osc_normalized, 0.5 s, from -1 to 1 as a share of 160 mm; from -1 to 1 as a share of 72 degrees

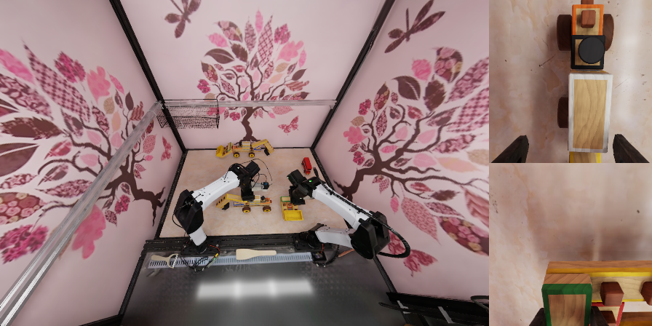R 210 -223 108, 21 0 -98, -98 2 -21, 31. L 226 28 151, 5 -27 -96, -100 -1 -5, 65. Camera -140 80 871, 64 -3 -77, -4 -100 0

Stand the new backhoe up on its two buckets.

[0.000, 0.001, 0.001, 0.000, -0.001, 0.004, 1.00, 0.001, -0.008, -0.009, -0.003, -0.004, -0.002, -0.39]
